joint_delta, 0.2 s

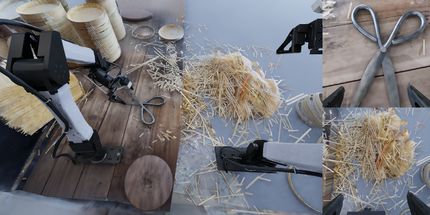R joints -14 76 99 -84 -5 -11, 274 -359 321, 50 -2 -86, -2 -100 1, 92. L joints 6 115 69 -62 40 117, 294 232 34, -17 -66 -74, -97 25 -1, 92. Camera -68 20 573, 48 5 -88, 5 -100 -3

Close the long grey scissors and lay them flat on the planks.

L500509491514500495500
